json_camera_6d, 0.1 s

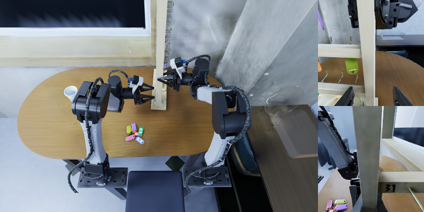R 5 -127 794, -100 -5 1, 4 -83 56, 14. L -34 -66 874, 100 -4 5, 6 84 -55, 55. Camera 835, 2 -55 -83
{"right": {"position": [0.005, -0.127, 0.794], "rotation": [0.021, -0.558, -0.830, 0.042, -0.829, 0.558], "gripper": 0.014}, "left": {"position": [-0.034, -0.066, 0.874], "rotation": [0.023, -0.549, -0.836, 0.058, 0.835, -0.547], "gripper": 0.055}}

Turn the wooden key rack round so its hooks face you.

{"right": {"position": [-0.005, -0.123, 0.792], "rotation": [0.029, -0.578, -0.816, 0.127, -0.807, 0.576], "gripper": 0.000}, "left": {"position": [-0.068, -0.072, 0.872], "rotation": [0.014, -0.568, -0.823, 0.160, 0.814, -0.558], "gripper": 0.056}}
